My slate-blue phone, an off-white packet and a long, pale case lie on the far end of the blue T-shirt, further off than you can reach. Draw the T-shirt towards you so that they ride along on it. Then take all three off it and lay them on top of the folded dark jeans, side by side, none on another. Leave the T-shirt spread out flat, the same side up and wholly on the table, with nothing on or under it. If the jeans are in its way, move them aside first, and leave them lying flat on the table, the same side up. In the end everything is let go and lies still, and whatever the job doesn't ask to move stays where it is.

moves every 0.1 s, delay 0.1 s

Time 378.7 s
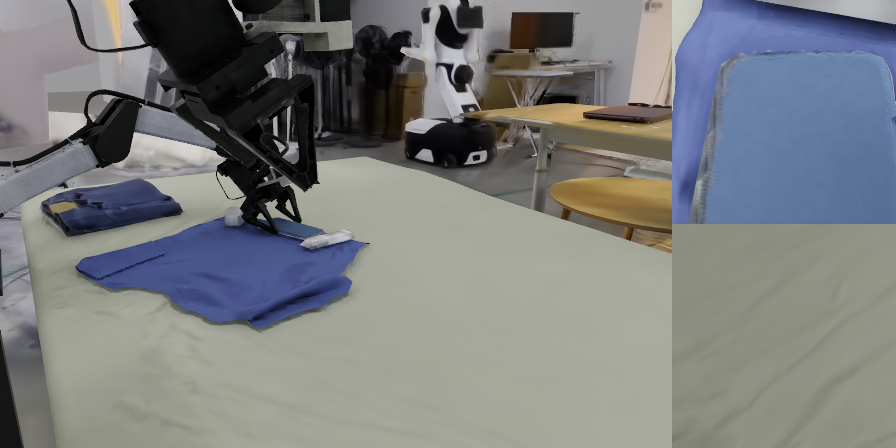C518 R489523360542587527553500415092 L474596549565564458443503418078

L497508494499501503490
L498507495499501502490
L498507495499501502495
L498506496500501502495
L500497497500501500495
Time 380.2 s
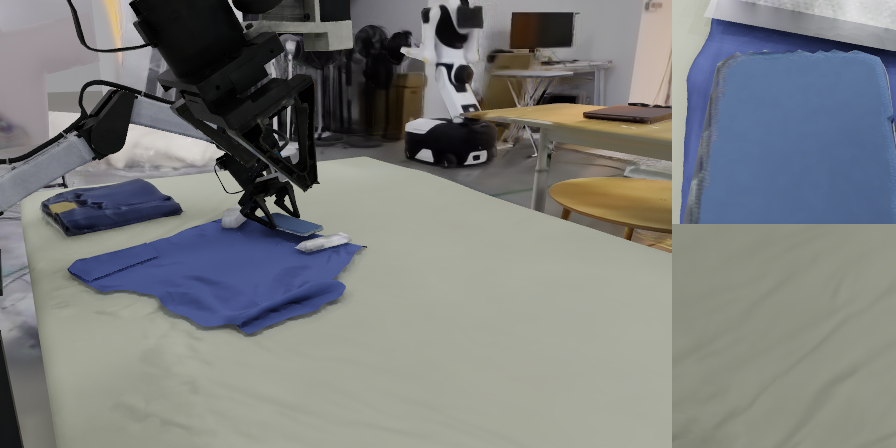C518 R489523360542587527553500415092 L474592544563565457442503419076

L508421515506499483500
L509420516507499483500
L510420516507499482500
L509424514506499483500
L506434510505499486500
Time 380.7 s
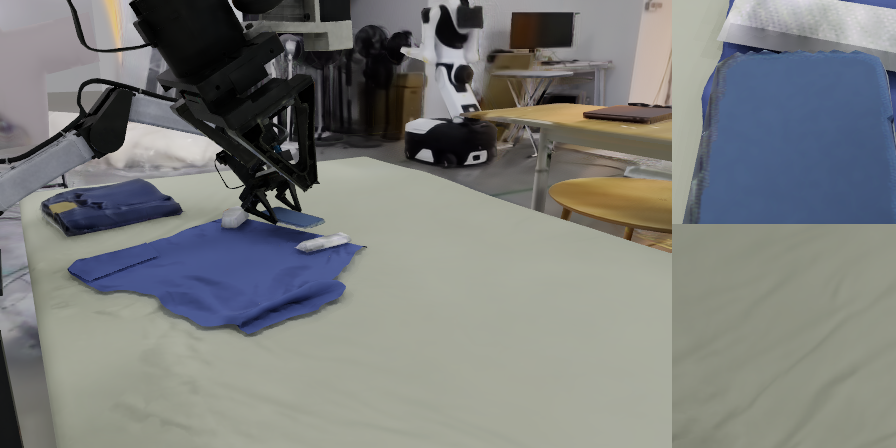C518 R489523360542587527553500415092 L475587545566563458441507419076

L502452508504499490500
L499474507502499495500
L498493505
L498506503
L499508500
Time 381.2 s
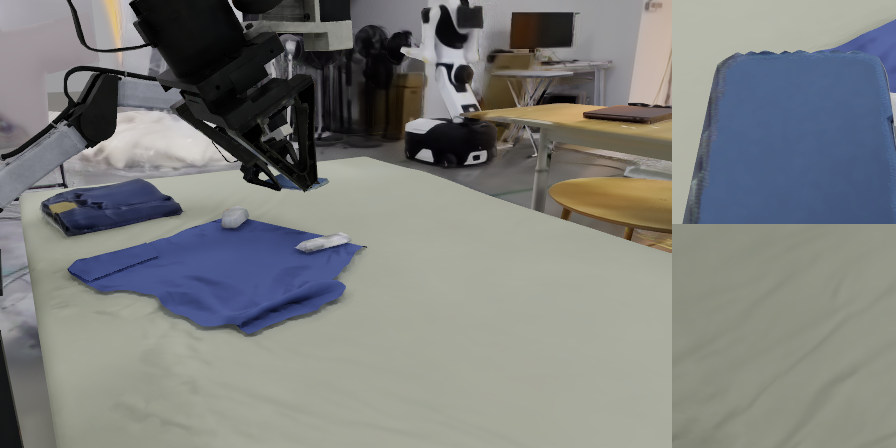C518 R489523360542587527553500415092 L477570547573556461443518420076

L500508500
L500507500
L500507500
L501507500
L501506500
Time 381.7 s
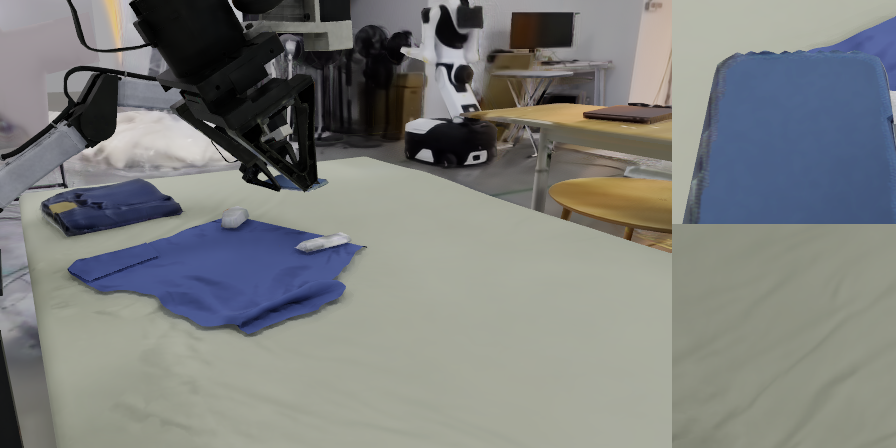C518 R489523360542587527553500415092 L476571547573556460443517419076

L501506500
L501506500
L500506500
L500507499
L500507499
L500507499
L500506499
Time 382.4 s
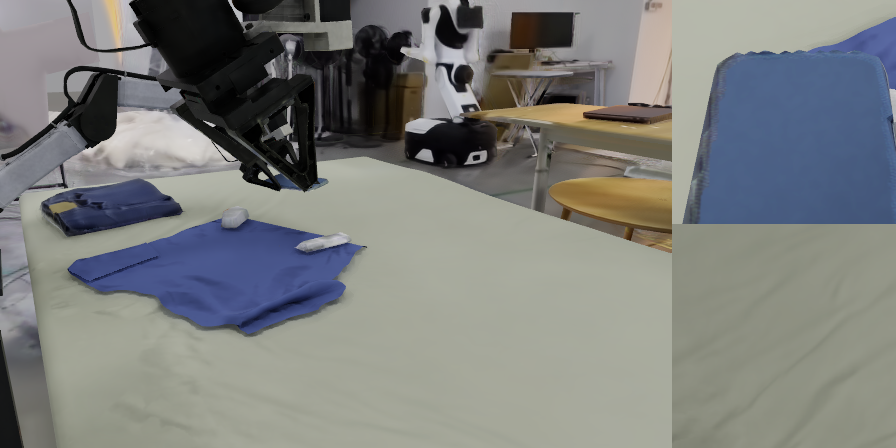C518 R489523360542587527553500415092 L477570548573556461444517419076

L500505499
L500502499
hold
hold
L497500500500499500500
L493499501500497500500
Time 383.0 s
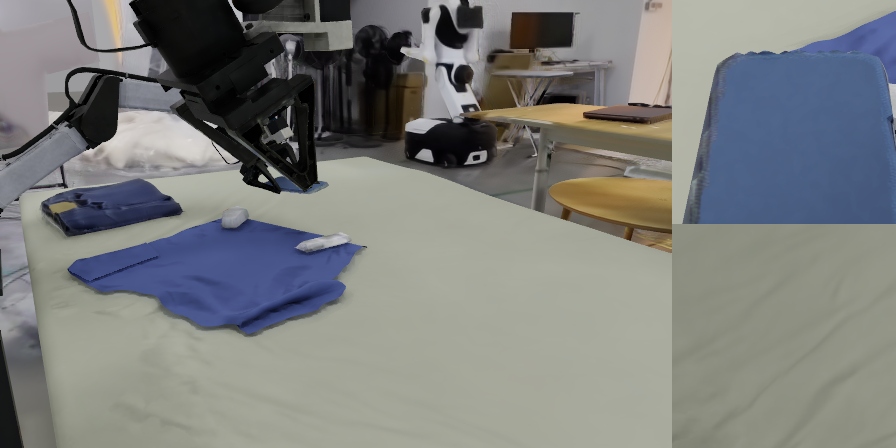C518 R489523360542587527553500415092 L477572548573557461444517419076

L483497503499494501500
L474483506499490501500
L463462513500485498500
L454451520501481496500
L442453524500476497500
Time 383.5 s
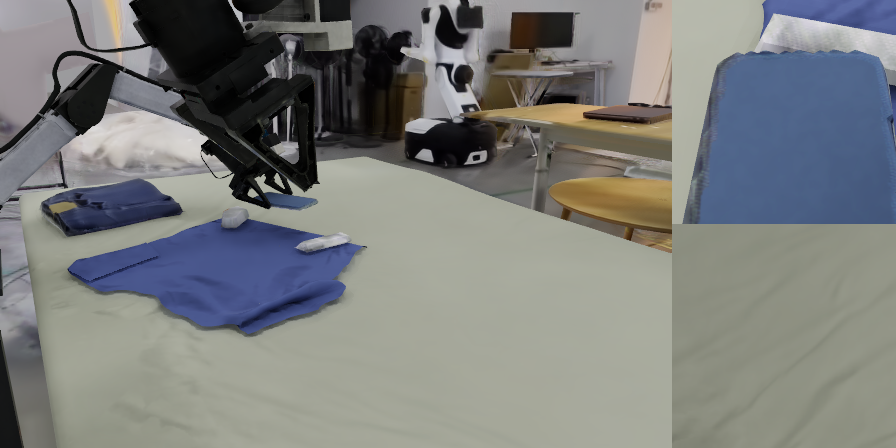C518 R489523360542587527553500415092 L467577549575558468453512413076

L435463524498472499500
L427475524496469502500
L422481524495466503500
L419485526495464503500
L418487527496463502500
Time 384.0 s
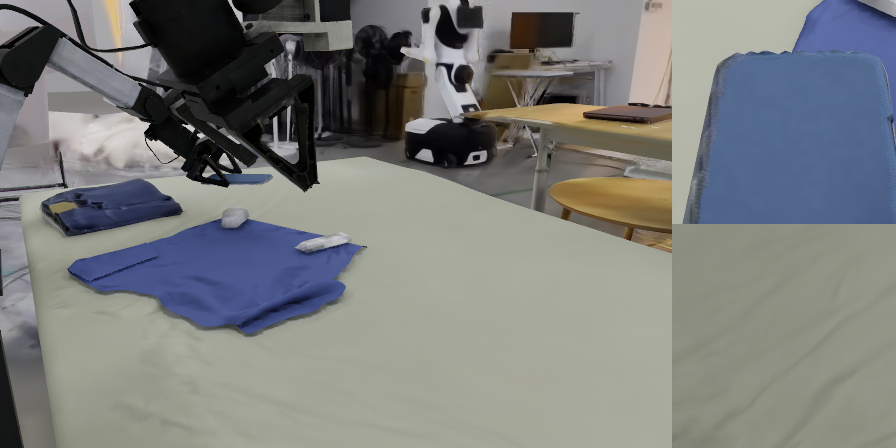C518 R489523360542587527553500415092 L441571557581559493485508402076

L418490528496462502500
L418493527496462502500
L417495527496462502500
L417496526497462502500
L420498525498464502500
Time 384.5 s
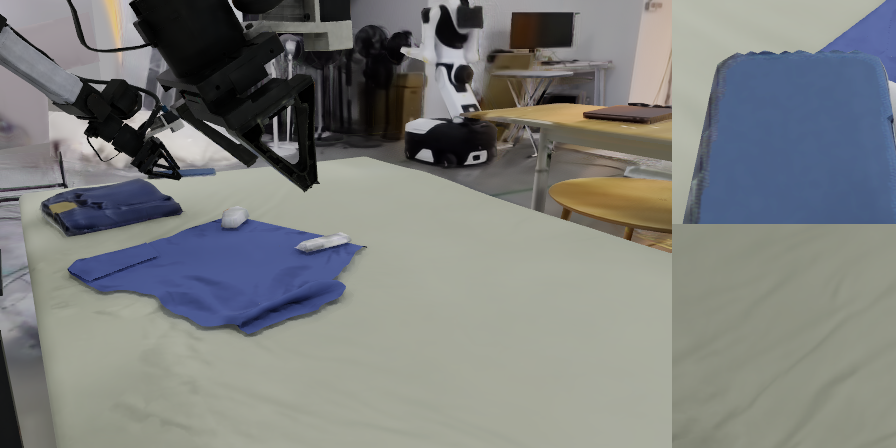C518 R489523360542587527553500415092 L408570567573563526532501405076

L422500524498466502500
L435510519499475501500
L447520514501482501500
L467527506501491501500
L481531500500495501500
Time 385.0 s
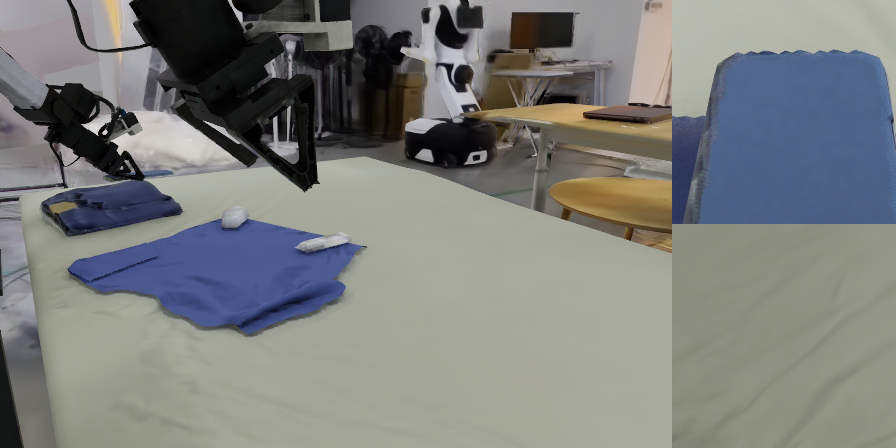C518 R489523360542587527553500415092 L381575576559564549564500423076

L490530498
L493529496
L494523496
L494519497
L494513497
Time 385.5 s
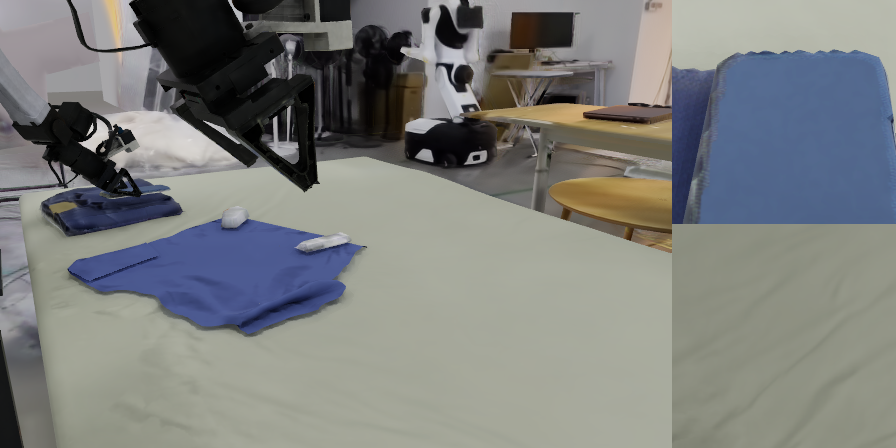C518 R489523360542587527553500415092 L380584576559565549564499424076

L494509497
L494505497
L494504498
L494504497501499501515
L494504497501499501515
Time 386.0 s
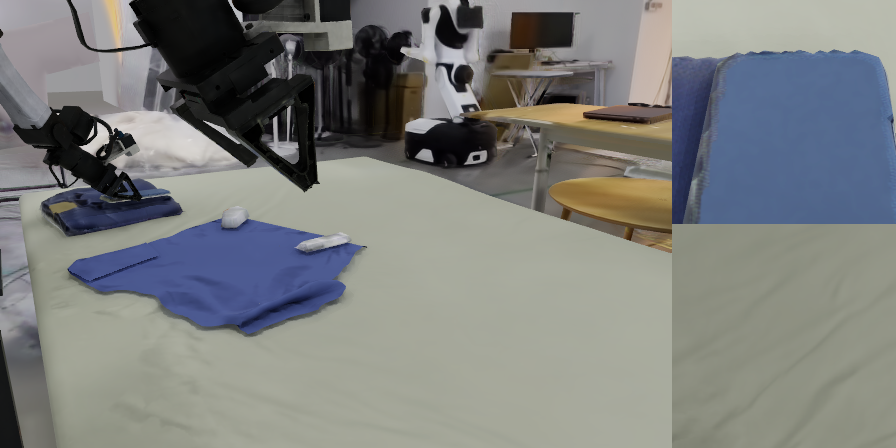C518 R489523360542587527553500415092 L380586576559565549565499424079

L494504497500499502509
L496504497
L497501498
L497501499
L498490500503500500500
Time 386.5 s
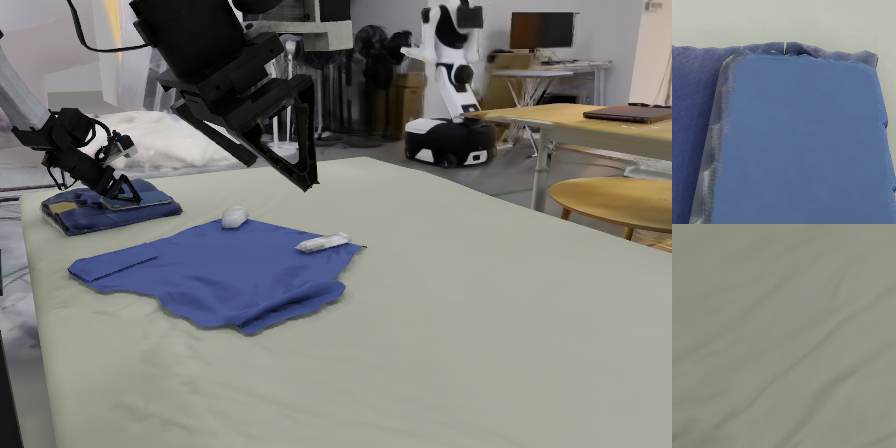C518 R489523360542587527553500415092 L379586576558565549565500424090

L499478502506499498500
L500456504509499496500
L501439504510500496500
L520439494507500497495
L540440488506500497495
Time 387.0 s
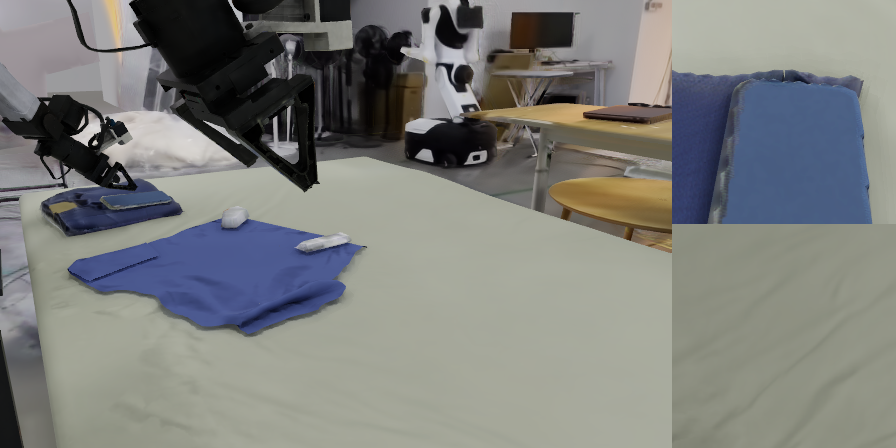C518 R489523360542587527553500415092 L378576574559561553565503424089

L558457476503500499490
L564473469500498500490
L565484467498495500490
L564488468498493500491
L564490470498491500492
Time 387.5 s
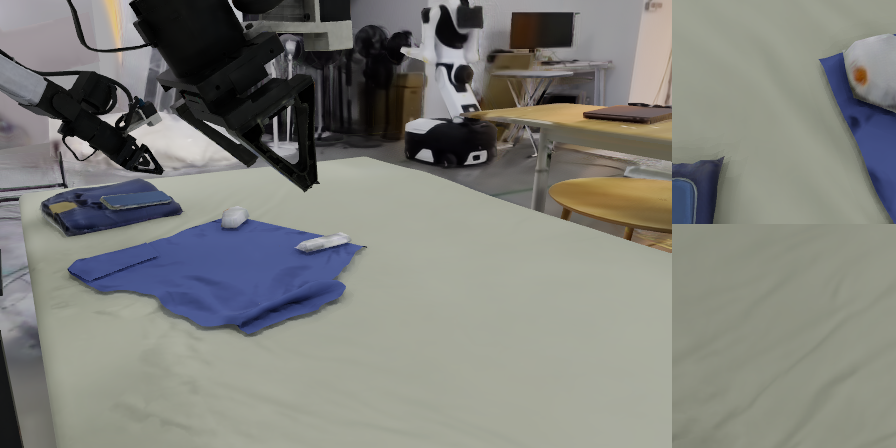C518 R489523360542587527553500415092 L403565558562562548558505419072

L564496471497490501500
L564504470497490502500
L564505469497491501500
L566505468497491500500
L567504467497491500500
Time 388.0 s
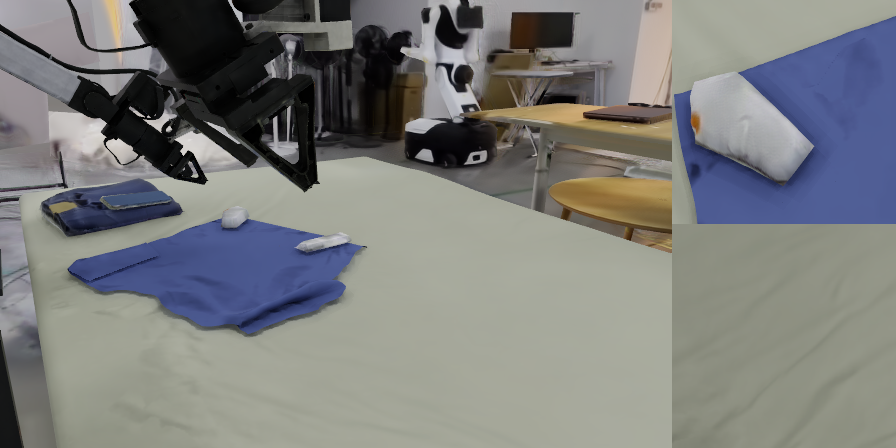C518 R489523360542587527553500415092 L430568541559567545558505418067

L569505466498492500500
L570505465498493499500
L570506463498493499500
L570506461497494499500
L567506463498494498500
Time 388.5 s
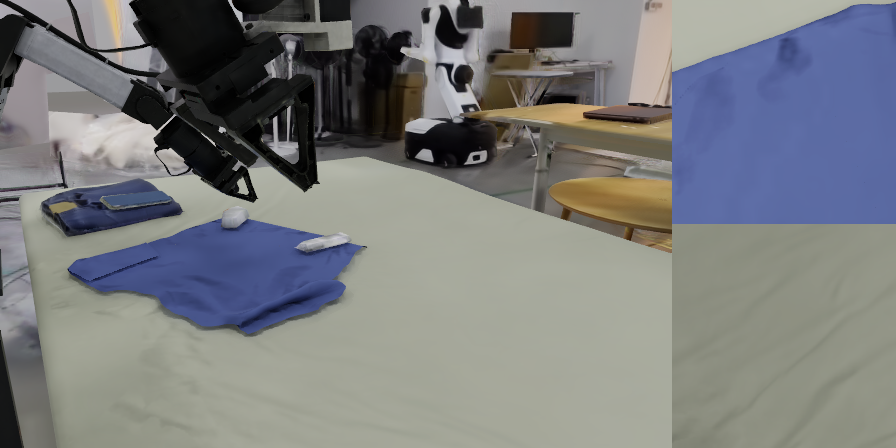C518 R489523360542587527553500415092 L458572524554572543558504419067

L563506465498494498500
L548504474499495498500
L536503481499495497500
L521501490500495497500
L513499494500496497500
